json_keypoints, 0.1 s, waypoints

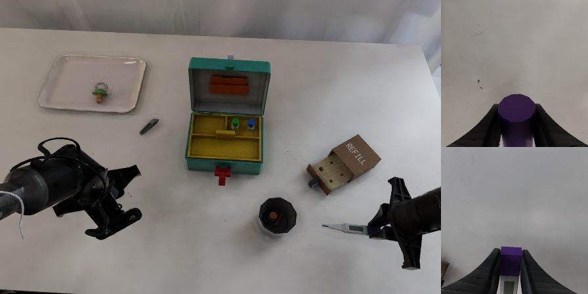R 195 -296 60, 2 25 -97, -100 7 0, 17. L 239 257 57, 20 14 -97, -57 82 1, 26. Camera 6 10 693, 50 2 -87, 5 -100 1
{"right": {"points": [193.1, -326.2, 175.8, 213.4, -297.4, 59.6, 176.5, -295.0, 59.7]}, "left": {"points": [215.4, 239.8, 173.4, 226.0, 275.9, 57.2, 251.9, 238.2, 56.9]}}

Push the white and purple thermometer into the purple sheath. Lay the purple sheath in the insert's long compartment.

{"right": {"points": [193.7, -327.9, 181.0, 206.8, -300.2, 64.5, 186.8, -298.5, 64.4]}, "left": {"points": [214.8, 236.9, 179.2, 234.2, 262.1, 63.1, 245.4, 245.5, 63.1]}}
